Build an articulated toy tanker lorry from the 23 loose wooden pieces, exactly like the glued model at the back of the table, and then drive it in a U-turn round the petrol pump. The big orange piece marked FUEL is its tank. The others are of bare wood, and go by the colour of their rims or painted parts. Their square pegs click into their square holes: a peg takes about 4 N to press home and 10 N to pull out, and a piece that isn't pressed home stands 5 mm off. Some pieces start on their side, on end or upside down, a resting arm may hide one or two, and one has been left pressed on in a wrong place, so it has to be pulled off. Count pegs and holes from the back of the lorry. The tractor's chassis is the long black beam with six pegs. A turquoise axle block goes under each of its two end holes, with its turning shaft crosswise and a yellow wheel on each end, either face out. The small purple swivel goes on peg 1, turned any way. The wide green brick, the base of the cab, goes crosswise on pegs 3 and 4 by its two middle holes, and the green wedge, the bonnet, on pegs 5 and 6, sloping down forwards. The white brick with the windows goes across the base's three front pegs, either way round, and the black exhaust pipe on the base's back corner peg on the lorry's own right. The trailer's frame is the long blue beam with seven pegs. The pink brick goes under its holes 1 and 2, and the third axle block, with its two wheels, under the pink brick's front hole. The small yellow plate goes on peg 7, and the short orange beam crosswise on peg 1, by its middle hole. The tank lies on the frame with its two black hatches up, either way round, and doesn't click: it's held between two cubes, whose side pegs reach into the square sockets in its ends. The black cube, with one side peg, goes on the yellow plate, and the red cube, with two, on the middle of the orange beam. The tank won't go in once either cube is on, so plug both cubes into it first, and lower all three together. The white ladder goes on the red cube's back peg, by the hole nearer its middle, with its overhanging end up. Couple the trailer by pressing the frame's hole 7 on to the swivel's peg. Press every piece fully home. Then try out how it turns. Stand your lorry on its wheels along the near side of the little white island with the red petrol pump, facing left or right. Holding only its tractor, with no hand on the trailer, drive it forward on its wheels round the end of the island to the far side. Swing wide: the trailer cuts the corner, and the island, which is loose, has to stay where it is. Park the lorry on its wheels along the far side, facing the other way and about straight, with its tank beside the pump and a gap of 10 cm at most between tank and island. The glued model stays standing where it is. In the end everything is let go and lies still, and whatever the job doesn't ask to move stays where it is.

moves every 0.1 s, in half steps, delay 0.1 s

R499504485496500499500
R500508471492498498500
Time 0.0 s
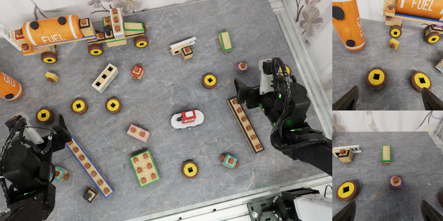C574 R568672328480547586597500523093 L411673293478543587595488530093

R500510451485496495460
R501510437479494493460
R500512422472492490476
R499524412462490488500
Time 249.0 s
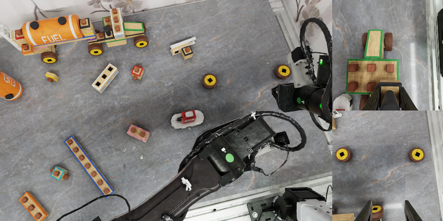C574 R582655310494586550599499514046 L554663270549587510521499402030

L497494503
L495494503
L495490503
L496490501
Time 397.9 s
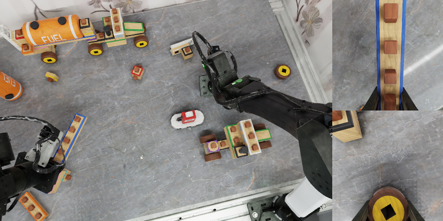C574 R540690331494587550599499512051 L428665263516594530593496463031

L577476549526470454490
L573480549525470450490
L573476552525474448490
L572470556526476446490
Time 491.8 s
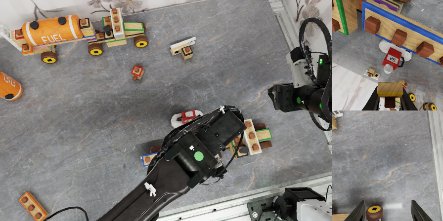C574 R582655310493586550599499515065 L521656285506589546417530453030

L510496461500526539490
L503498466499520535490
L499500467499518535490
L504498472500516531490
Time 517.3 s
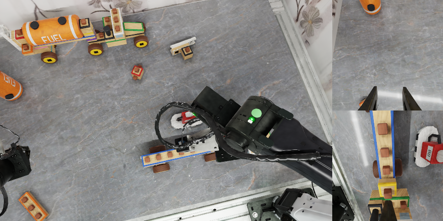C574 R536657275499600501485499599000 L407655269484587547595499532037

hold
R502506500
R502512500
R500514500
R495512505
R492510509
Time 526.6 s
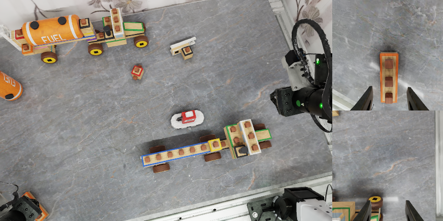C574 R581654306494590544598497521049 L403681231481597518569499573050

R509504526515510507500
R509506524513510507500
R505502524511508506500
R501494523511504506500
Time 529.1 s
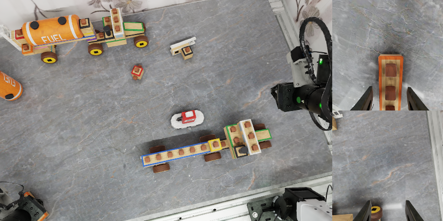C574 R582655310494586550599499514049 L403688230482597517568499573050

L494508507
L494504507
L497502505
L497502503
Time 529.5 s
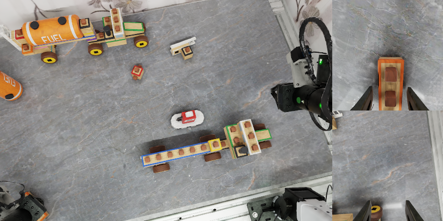C574 R582655310494586550599499514049 L402689231481597518568499573050

L500504502
L500502502
L500502502500502500460
L500500502500502500460
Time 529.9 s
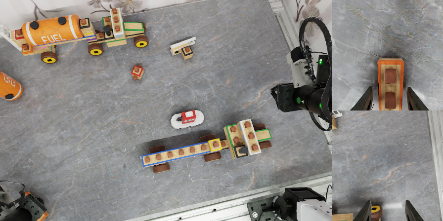C574 R582655310494587550599499514049 L402689231481597518568500573042

L500500502500500500467
L500500502500500500470
L500500502500500500470
L500500500500500500470
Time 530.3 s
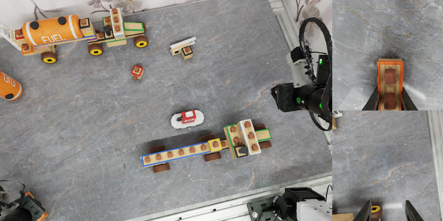C574 R582655310494587550599499514049 L402690231481597518569500573031

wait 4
L500484500
L502466500
L523448509500504498490
L541432519500506498490
L564440524498510498490
L580454519495508495490
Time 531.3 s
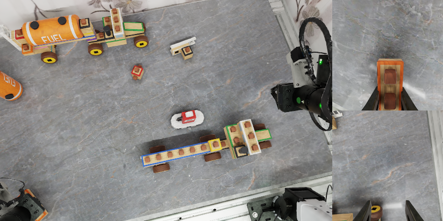C574 R582655310494587550599499514049 L405683234482596521572499569031

L581466511493504494490
L579468511493500496490
L575464514496500499490
L574464518498500500490
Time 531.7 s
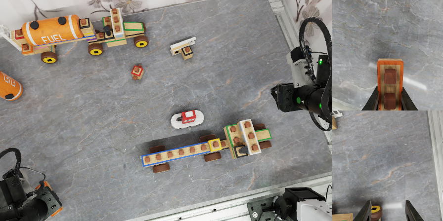C574 R582655310494587550599499514049 L420679239487597520580499560031

L547470510498494500490
L545472510498494502490
L550472513496498501490
L569468521497506503490
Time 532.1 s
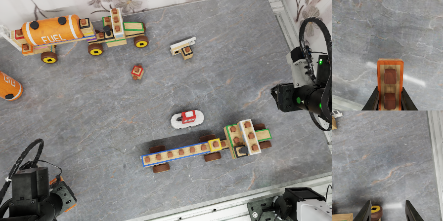C574 R582655310494587550599499514049 L430676242489597520583498556031

L546472516
L546470516499500504490
L548468516499502504490
L569464523499510504490
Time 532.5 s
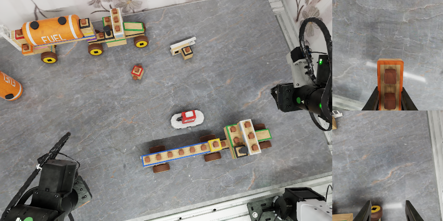C574 R582655310494587550599499514049 L440673246490598519587499550031

L545470518
L544470516501504504490
L548468516501506506490
L566462524501512506490
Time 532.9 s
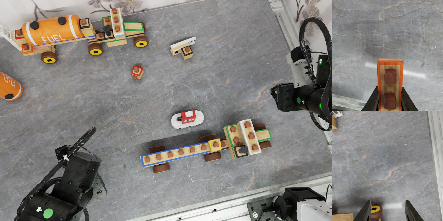C574 R582655310494587550599499514049 L450669249492598520590499543031

L547468518501506504490
L543470517501504504490
L548468516501506506490
L564462524503512507490
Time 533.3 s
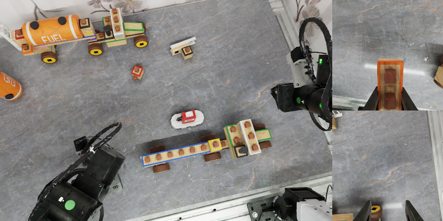C574 R582655310494587550599499514049 L461666253493598521593499537031

L545468518503508505490
L541470517503506505490
L546470516501508506490
L557466520503510507490
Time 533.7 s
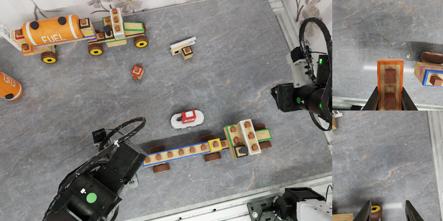C574 R582655310494587550599499514049 L471662257495597522595498530031

L561466521503510505490
L547470518503506505490
L538476514501504506490
L521482507501502506490
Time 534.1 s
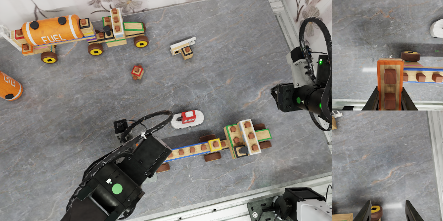C574 R582655310494587550599499514049 L482659262497597524597497523031

L516490503501502506490
L511496504501500506490
L515500505501500506490
L515500507503500507490
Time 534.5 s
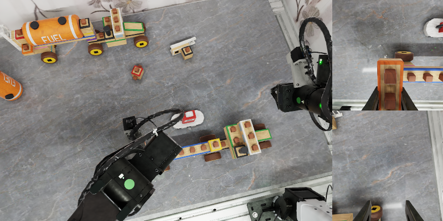C574 R582655310494587550599499514049 L486659263496597524598498521031

L511494506
L505496505
L503498507
L501504504
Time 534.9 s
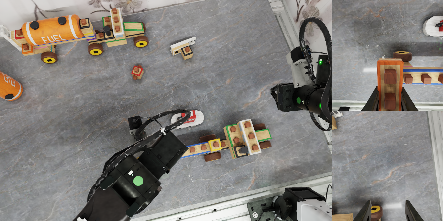C574 R582655310494587550599499514049 L488660263495597523598500521031

L500510502
L496510499
L494508499
L494504499
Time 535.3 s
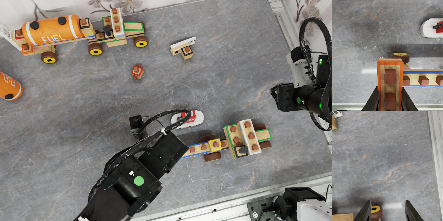C574 R582655310494587550599499514049 L488661264496597525598498521031

L493502496
L493502496
L493502496
L493502496
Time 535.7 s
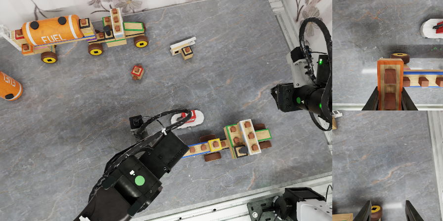C574 R582655310494587550599499514049 L488661264496597525598498521031

L493502496
L493502496
L495502495
L497502495
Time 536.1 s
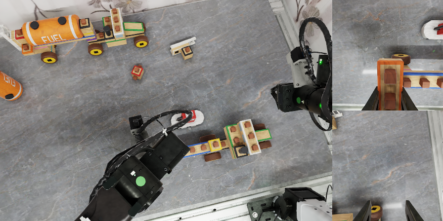C574 R582655310494587550599499514049 L488661264495596526598500522031

L499502496
hold
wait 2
L500506500501502496490
L500512500
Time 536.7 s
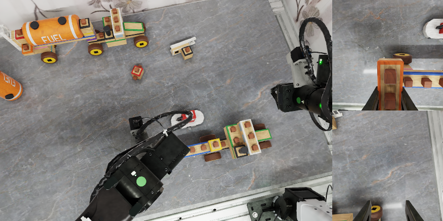C574 R582655310494587550599499514049 L488661264494597525598501521031

L502510502501502494490
L507500508504500491490
L510498510507500487490
L510496508504502489490
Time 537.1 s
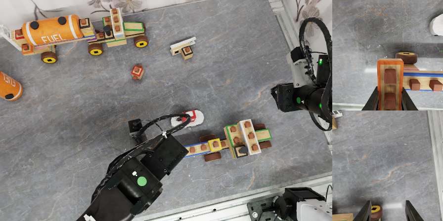C574 R582655310494587550599499514049 L487664263493597524598502521031

L509494506504502491490
L509494504502502492490
L507494504502502492490
L507494504502502492490
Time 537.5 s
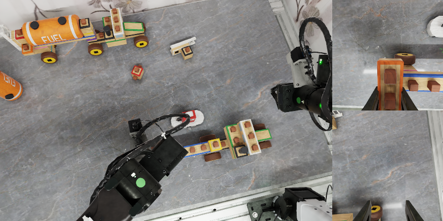C574 R582655310494587550599499514049 L487664263494597525598501522031

L507494504502502492490
L505494503502502492490
L504494501501502494490
L503494503
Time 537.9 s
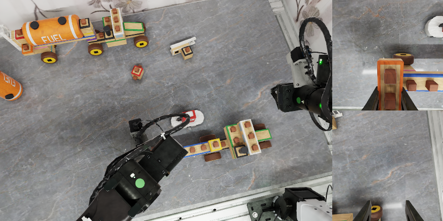C574 R582655310494587550599499514049 L487664263496596526598499521031

L503494503
L502496502
L500496502
L500496502
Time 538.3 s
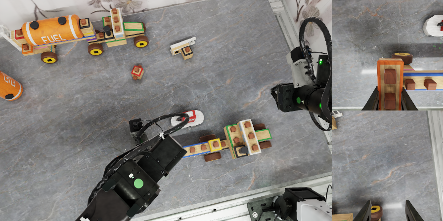C574 R582655310494587550599499514049 L488664263497597526598498520031

L500496502
L498496502
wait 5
L500500502
L499500504
L499500504
L499500504
hold
hold
L500502502500498502490
hold
L500504502
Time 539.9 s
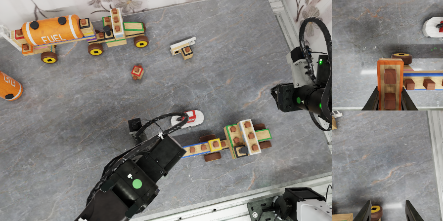C574 R582655310494587550599499514049 L488664264497596526598497520031

L502506502
L502508500496500501490
L502510500
L502514500495500503490
L502516498495500503490
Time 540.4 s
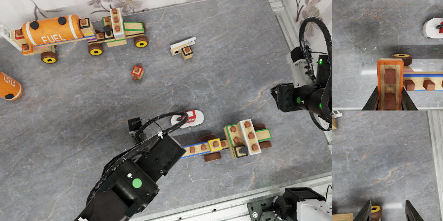C574 R582655310494587550599499514049 L487664264497596526598497521031

L502514498495500503490
L502512498
L502510498
L502510498
L502510498
L502510498
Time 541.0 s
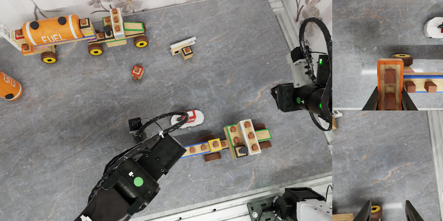C574 R582655310494587550599499514049 L488664264496597526598498521031

L502510498
L500508498
hold
hold
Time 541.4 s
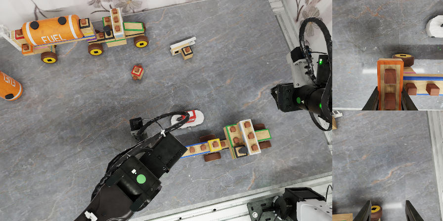C574 R582655310494587550599499514049 L488666264495597524598499521031

hold
L499508494496500501490
L496516489493500503490
L495522487491500504490
L492530482489500504490
L490534479489500506490
L489536477487500505490
L489536477487500505490
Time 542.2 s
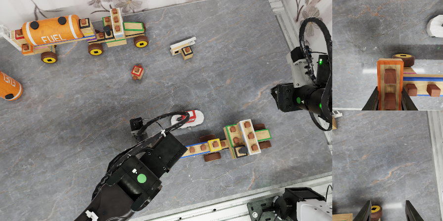C574 R582655310494587550599499514049 L488666264495597524598500521031

L488534479489500506490
L493520484491500504490
L496510491496500501490
L497504495500500500490
L500498500502500498490
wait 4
L498498500500500500514
L498498500500500500506
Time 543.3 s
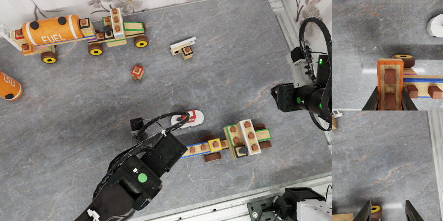C574 R582655310494587550599499514049 L488667264495597524598500521031

L498498500500500500505
hold
hold
hold
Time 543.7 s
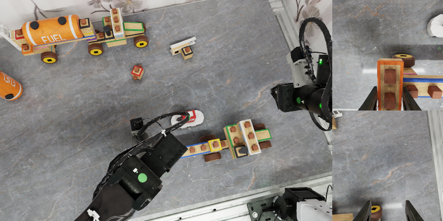C574 R582655310494587550599499514049 L488667264495597524598500521037

hold
L498492498
L499484496
L499470494
L501458494
L503450495
L505450495
L501464494
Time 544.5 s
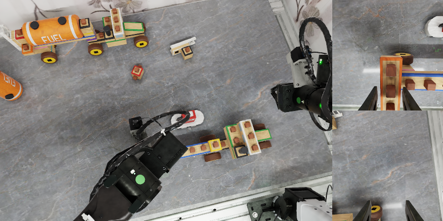C574 R582655310494587550599499514049 L488662264495597524598499521037

L499478494
L499488494
L503488497
L504488499
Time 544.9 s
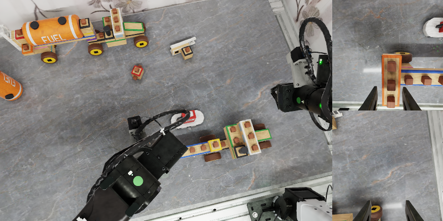C574 R582655310494587550599499514049 L487660263495597524598500521037

L506490499
L504494499
hold
hold
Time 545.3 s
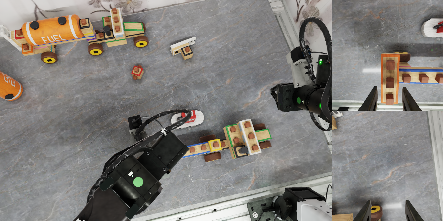C574 R582655310494587550599499514049 L488659263495597524598499521037

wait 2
L492486498502500498500
L484474497
L454474496505498495500
L429480499507498495500
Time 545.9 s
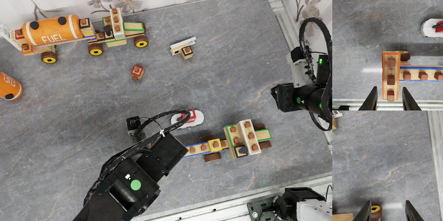C574 R582655310494587550599499514049 L487657263496597525598498521037

L431496499
L428512503502500498540
L428522509503502497540
L414526512505500495535
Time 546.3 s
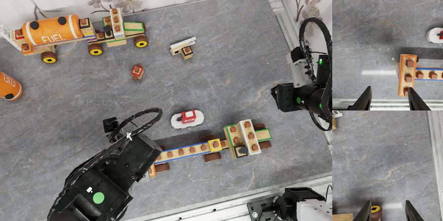C574 R582655310494587550599499514049 L475653262497596529597495525065

L442518512506502493514
L451516518508506491508
L447520526510506492500
L429524528510502490500
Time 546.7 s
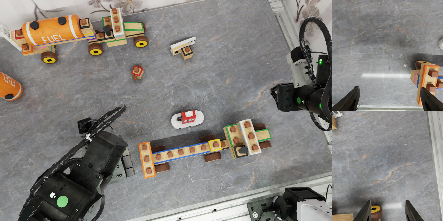C574 R582655310494587550599499514049 L463654264498594533596493528089

L446518523510504492500
L453514529514508493500
L450514534516508493500
L430518540518504494500
